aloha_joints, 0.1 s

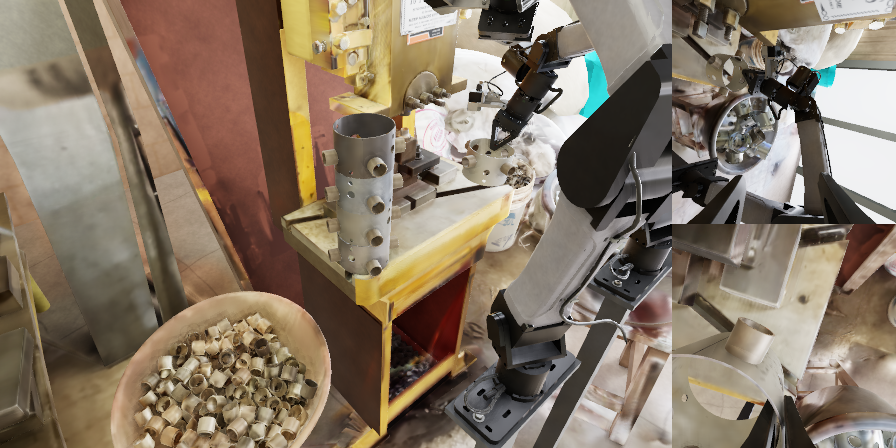R joints -18 100 75 -47 -13 -33, 378 -263 108, 34 15 -93, 31 -95 -4, 7. L joints -27 78 110 -71 30 -68, 244 -24 431, 39 -74 -55, 23 -49 84, 55. Camera -134 585 568, 66 -47 -59, -61 -79 -5
[-0.466, 1.354, 1.923, -1.232, 0.526, -1.181, 0.60, -0.310, 1.746, 1.301, -0.825, -0.233, -0.582, 0.08]

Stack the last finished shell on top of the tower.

[-0.477, 1.366, 1.935, -1.239, 0.536, -1.182, 0.61, -0.354, 1.541, 1.123, -0.628, -0.431, -0.554, 0.00]
